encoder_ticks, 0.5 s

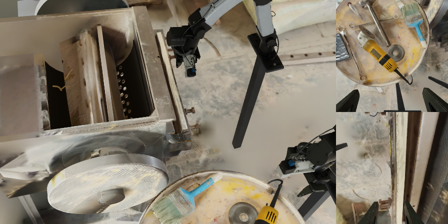R joints -2 107 67 -37 1 -87, 377 -328 32, 22 -3 -97, 97 -9 22, 38. L joints 14 76 98 -83 5 12, 275 361 321, 49 3 -87, 1 -100 -3, 92. Camera 746 690 1433, -15 -50 -85, -96 29 0
2022,3269,2812,1626,2065,1061,38,2203,2913,3166,1106,2107,2185,92

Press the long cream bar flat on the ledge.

done
